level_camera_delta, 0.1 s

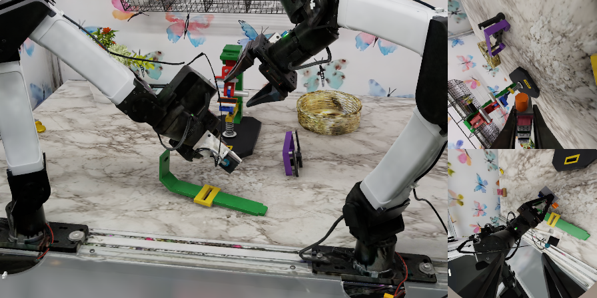R 31 365 893, -73 66 16, 67 75 -3, 58. L -20 520 982, 45 59 67, -61 75 -25, 22. Camera 617, 0 48 88, 100 0 0

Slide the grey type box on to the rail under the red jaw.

R498510528482515487519 L507474514516493481489
